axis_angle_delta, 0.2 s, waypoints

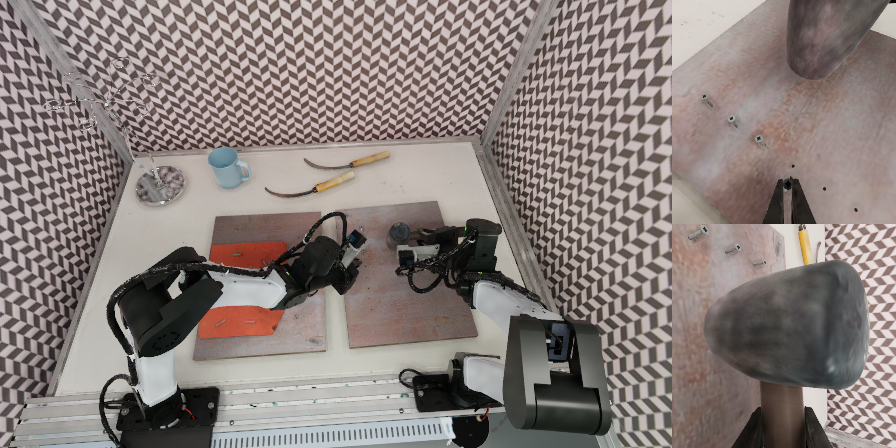R 335 -268 108, 78 38 -50, 53 1 85, 25. L 294 -108 59, 47 -67 -57, -81 -58 2, 5. Camera -97 -43 847, 54 -2 -84, -5 -100 -1

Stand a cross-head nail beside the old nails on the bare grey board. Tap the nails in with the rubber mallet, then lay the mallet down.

right position: 0.0 0.0 0.0; rotation: 0.12 0.99 -0.01 0.1; gripper: 0.0
left position: 0.0 0.0 0.0; gripper: 0.0
